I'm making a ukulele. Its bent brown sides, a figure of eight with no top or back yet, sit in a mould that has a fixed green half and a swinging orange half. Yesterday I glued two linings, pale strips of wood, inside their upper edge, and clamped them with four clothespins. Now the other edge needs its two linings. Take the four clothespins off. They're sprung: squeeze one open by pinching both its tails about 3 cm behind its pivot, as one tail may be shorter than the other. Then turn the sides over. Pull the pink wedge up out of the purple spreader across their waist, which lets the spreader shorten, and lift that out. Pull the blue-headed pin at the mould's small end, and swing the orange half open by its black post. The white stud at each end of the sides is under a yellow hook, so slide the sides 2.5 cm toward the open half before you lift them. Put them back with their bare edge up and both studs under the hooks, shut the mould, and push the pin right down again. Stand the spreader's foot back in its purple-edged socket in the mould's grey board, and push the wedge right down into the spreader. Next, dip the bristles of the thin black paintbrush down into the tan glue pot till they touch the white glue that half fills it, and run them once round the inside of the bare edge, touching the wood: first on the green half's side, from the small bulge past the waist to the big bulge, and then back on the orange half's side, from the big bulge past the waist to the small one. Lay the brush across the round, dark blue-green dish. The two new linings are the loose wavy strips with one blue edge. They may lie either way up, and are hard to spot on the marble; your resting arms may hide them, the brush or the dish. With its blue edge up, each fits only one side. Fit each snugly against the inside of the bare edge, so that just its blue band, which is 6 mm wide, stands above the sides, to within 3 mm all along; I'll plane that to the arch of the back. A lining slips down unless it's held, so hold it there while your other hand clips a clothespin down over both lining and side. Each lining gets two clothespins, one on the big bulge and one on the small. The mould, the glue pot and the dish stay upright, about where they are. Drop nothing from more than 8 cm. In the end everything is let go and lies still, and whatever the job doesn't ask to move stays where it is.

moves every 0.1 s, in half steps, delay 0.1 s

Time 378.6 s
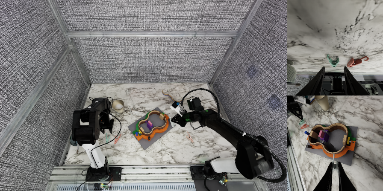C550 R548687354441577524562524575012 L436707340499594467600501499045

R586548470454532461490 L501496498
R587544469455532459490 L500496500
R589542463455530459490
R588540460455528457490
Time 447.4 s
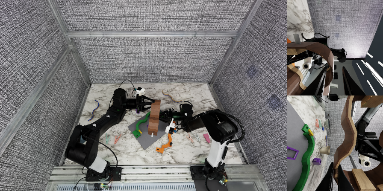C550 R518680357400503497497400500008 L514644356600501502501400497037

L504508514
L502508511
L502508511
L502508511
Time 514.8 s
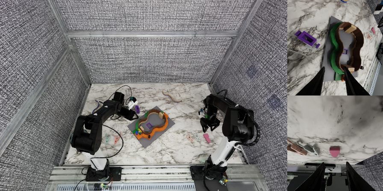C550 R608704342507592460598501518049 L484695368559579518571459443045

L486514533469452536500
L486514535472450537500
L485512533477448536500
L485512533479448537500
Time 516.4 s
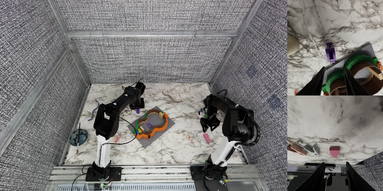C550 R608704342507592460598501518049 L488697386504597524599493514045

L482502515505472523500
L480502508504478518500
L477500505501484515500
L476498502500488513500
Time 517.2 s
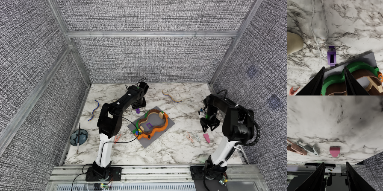C550 R608704342507592460598501518049 L487697387494596526597499525045

L487500500500496506500
L494500500
hold
hold
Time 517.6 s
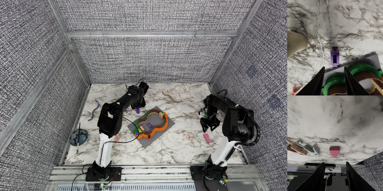C550 R608704342507592460598501518049 L486697387491596526596502526045

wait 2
L499528508
L499558516
L500562517
L500566513
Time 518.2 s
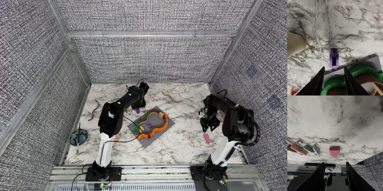C550 R608704342507592460598501518049 L486702389491596526596502527045

L497556514
L495534513
L495522509
L494512504
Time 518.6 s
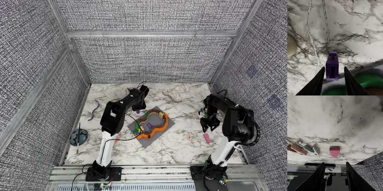C550 R608704342507592460598501518049 L486707390491596526596502527045

L496510501
L494510498
L494512498
L494508498498502499460
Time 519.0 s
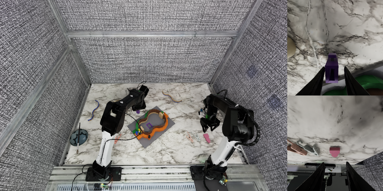C550 R608704342507592460598501518049 L486708390491596526596502527045

L497504501500502500460
L502500501501502498474
L502500501501502498475
L502500501501500498475
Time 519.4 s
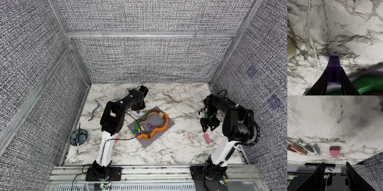C550 R608704342507592460598501518049 L486709390491596526597502526026

L508456494501498498490
L517414489499494497490
L543384468499486497490
L569362458501478496490
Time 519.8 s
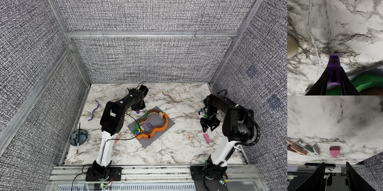C550 R608704342507592460598501518049 L486703390490596524596502528026

L580384439501474496490
L575412424496472499490
L556438424494468504490
L525456447496472505490
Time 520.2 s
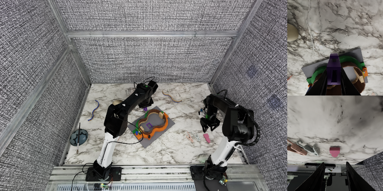C550 R608704342507592460598501518049 L502689381493597524594498535026

L525466452498470506490
L531474447500468506490
L548470440502466507490
L542472451502474505490
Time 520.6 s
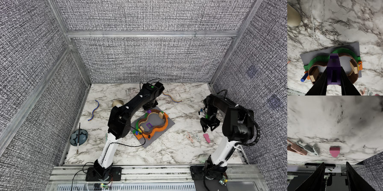C550 R608704342507592460598501518049 L508686375488597522588500547026

L541490449503474503490
L531508445504472506490
L531520445504468508490
L523538459499474510490
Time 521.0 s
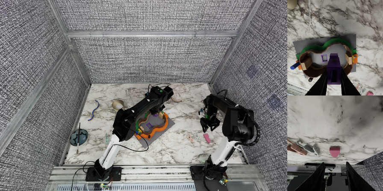C550 R608704342507592460598501518049 L516687367486597521583499556026

L515548474495482509490
L490552486486488510490
L474548489482490511490
L464534481478494509490
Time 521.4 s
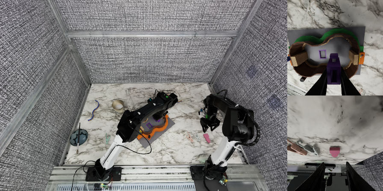C550 R608704342507592460598501518049 L519696363482597516580506559026

L460522476478496509490
L462512470478498509490
L468504470480500508490
L472500469483500507490
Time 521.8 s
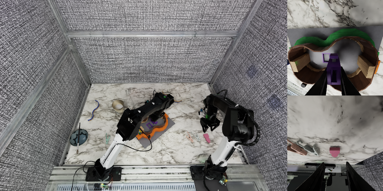C550 R608704342507592460598501518049 L515701362480598507579512561026

L472500469485502507490
L476494473487502506490
L478490478490500505490
L479486480492500506490
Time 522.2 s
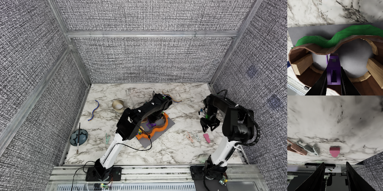C550 R608704342507592460598501518049 L512704360477597501579518559026

L479484480492500504490
L481482483492500504490
L481482483494500504490
L481482483494500504490
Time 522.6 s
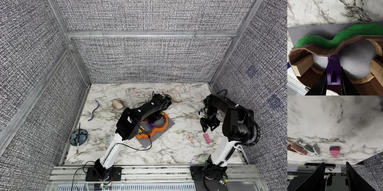C550 R608704342507592460598501518049 L512705359478597500579518559026

L482482483494500504490
L482482483494500506490
L482482483494498506490
L482482483494498506490
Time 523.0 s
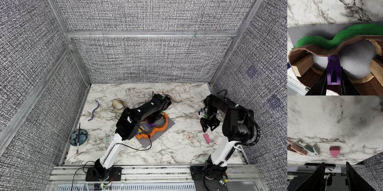C550 R608704342507592460598501518049 L512705359478598500579518559026

L482482483494498506490
L486482487494498504490
L494484492
L501486498
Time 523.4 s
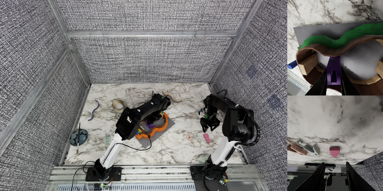C550 R608704342507592460598501518049 L509704357474596495578524558026

L506488502
L507488504506500496490
L509488505506500496490
L507490504506500496490
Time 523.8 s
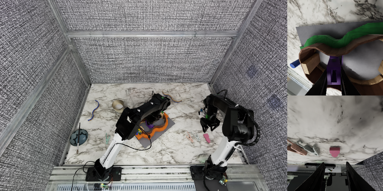C550 R608704342507592460598501518049 L509703356474596495578524558026

L507494504
L507500504
L505504504
L503504503
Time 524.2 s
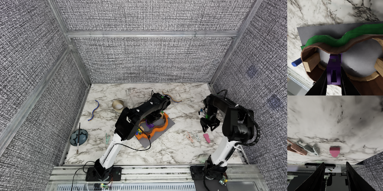C550 R608704342507592460598501518049 L509702357476597497578522559026

L501504503
hold
hold
hold
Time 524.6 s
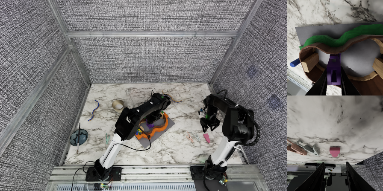C550 R608704342507592460598501518049 L510702357476597497578521559026

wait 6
L496506499
L497510497
L497512497497500501490
L498510499
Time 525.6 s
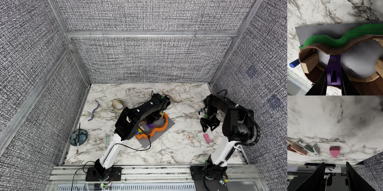C550 R608704342507592460598501518049 L509703357475597496578522559026

L499510502
L500512500
L500514500
L502512501
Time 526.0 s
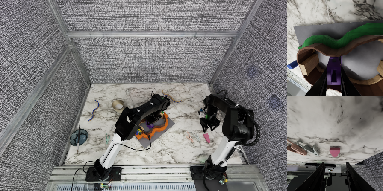C550 R608704342507592460598501518049 L509705357475597496578522559026

L502510501
L502506501
L502506505
L504506508
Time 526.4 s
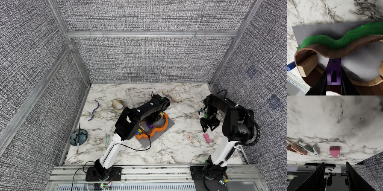C550 R608704342507592460598501518049 L509705357475597496578522559026

L503506510
L504506512
L505506516
L504508518
L500514517
L497520514494500504490
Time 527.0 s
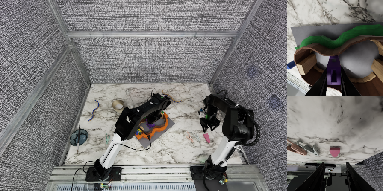C550 R608704342507592460598501518049 L511703359478598499578518560026

L494524506498500506490
L491524501502500505490
L492524497508502503490
L495516496513502500490
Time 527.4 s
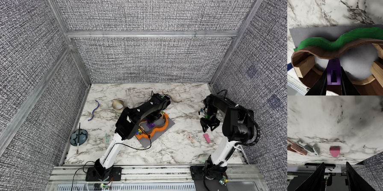C550 R608704342507592460598501518049 L510705359478597501578518560026

L495516496515500499490
L496516499515498499490
L502510505520498496490
L501508504520498496490
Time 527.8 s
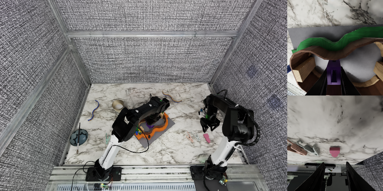C550 R608704342507592460598501518049 L509706358479597507578513561026

L499508504520500496490
L499508502518500496490
L499506502513500498490
L499506504508498501490
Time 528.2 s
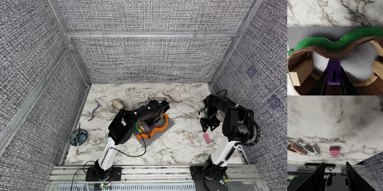C550 R608704342507592460598501518049 L509707357482597516579505562026

L501504504
L501504504
L499504504
L499504504
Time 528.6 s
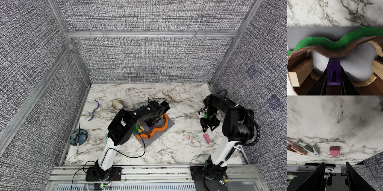C550 R608704342507592460598501518049 L509707357481597516578504562026

L499504504
L498504506
L499504504
L501504504
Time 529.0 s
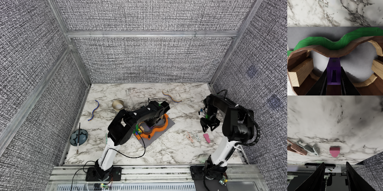C550 R608704342507592460598501518049 L509707357481597517578505562026

L501504504
L501504503
L501504503
R500530494501502498500 L501504503500502500517
R501560485 L501504503500500500517
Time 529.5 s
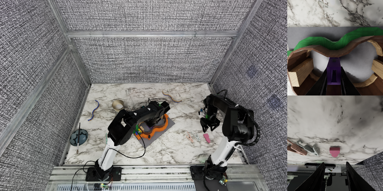C550 R608704343507592461598500518049 L509707357481597517578505562026

R499560485 L502504501500502500515
R501556485 L501504496
R503552492 L500504494
R503542492 L505476487
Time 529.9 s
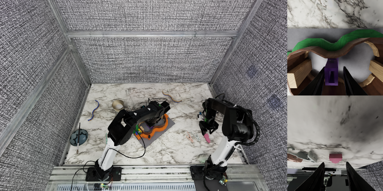C550 R608712340507592461598500518049 L509707358481596520578503562041

R500528494 L508446482
R500516500 L510442484
R499512496 L487432489496502501500
R500510494 L459432490492502504500
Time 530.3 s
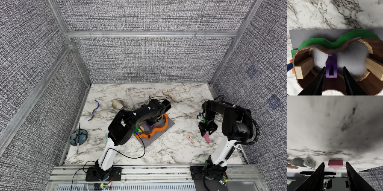C550 R608714340507592462598500518049 L510702358480596519579504561041

R499510491 L454434493492502504500
R499508491 L440436503492504504500
R498506493 L427446509492506504500
R499502497 L412456510490508505500
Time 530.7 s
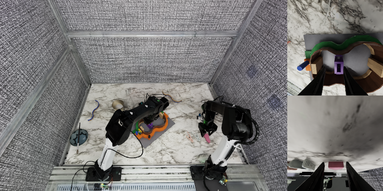C550 R608715339507592461598500518049 L502696358477596516579509561041

L429466503492508504500
R500500500500502500460 L427472496490510505500
R500500500500502500460 L425474496490512505500
R500500500500502500469 L412474497487512506500
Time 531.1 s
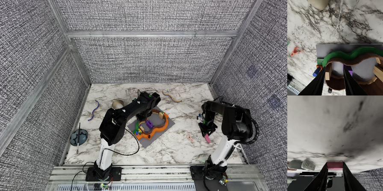C550 R608715339507592461598500518031 L491693360474596512580515558041

R500500500500500500470 L429474499490510503500
R500500500500500500469 L427474496490510503489
L425476491490512505489
L413476489488512504493
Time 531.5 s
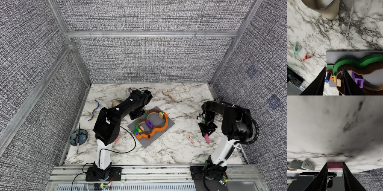C550 R608715339507592461598500517031 L479692361472596507581520555031

L429476492490510503500
R500480500 L427476492490510503500
R501462498 L425478489489512502500
R500442500 L412478485486512504500
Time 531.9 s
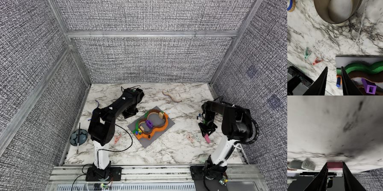C550 R608715339507591460598500517031 L467691361470595503582524552031

R501444503 L429478486489510502500
R502452505 L429478484489512501500
R502466501 L429480480489512501500
R500474500 L417482478487512500500
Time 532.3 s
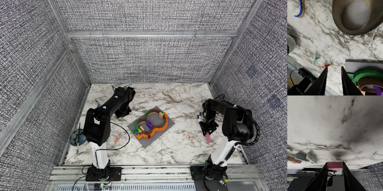C550 R607711339507591459598501517031 L455690361469595498583528548031

R501476503 L432482481489510501500
R502478505 L432482481489512501500
R502480505 L430484476488514498500
R502486505 L417482471486514497500
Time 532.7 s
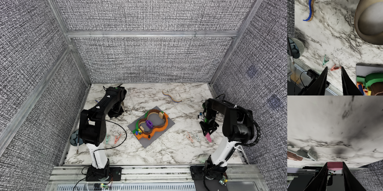C550 R608709339507592460598500517031 L444690359469595493585531544031

R502494501 L432482477490510499500
L434482475488512498500
L434486471487512495500
L423486467485512495500
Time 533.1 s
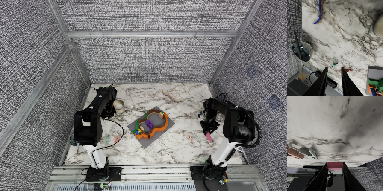C550 R608708339507592461598500517031 L432689357469594488586533539031

L436486470489510496500
L439486468489512494500
L438486466489514494500
L426486462488514492500
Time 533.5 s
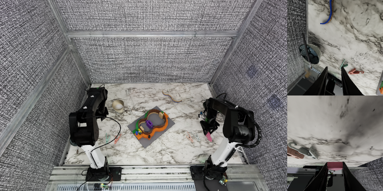C550 R608708339507592461599500517031 L420689353471594483588533535031

L440486467489510494500
L442488465490512492500
L441490463488514492500
L435494461487514489500
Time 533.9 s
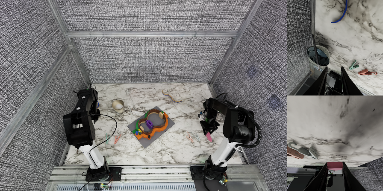C550 R608708339507592461599500517031 L409689349473594478589532531031

L444494466488510492500
L455496470490512492500
L464500477491512490500
L467502478491510490500
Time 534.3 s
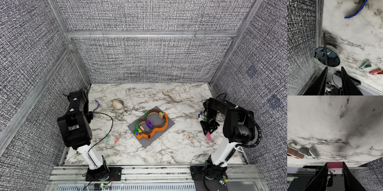C550 R608708339507592461599500517031 L400689344476594475591531527031

L469504481492506491500
L475504485494506492500
L480502489496506492500
L484502492496506494500
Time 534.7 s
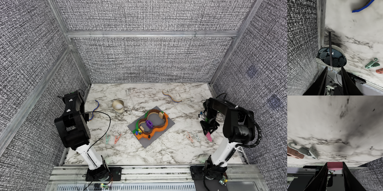C550 R608708339507592461599500517031 L395690341478593472593529524031

L483502494496504494500
L483504494496504494500
L482502496498502495500
L486498497
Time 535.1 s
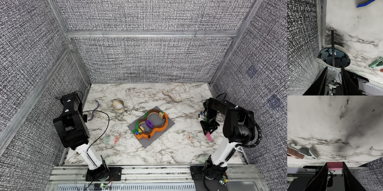C550 R608708339507592461599500517031 L393691339479593470594528522031

L490496503
L494496504
L496496505
L496496505
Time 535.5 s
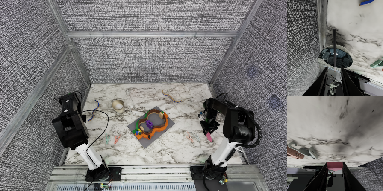C550 R608708339507592461599500517031 L392691339480593470594527521031

L496496505
L497498503
hold
hold
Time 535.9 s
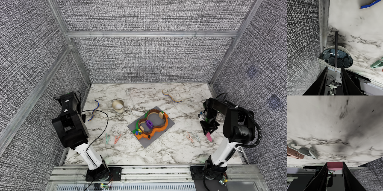C550 R608708339507592461599500517031 L391690339479593470594528521031

hold
hold
hold
hold
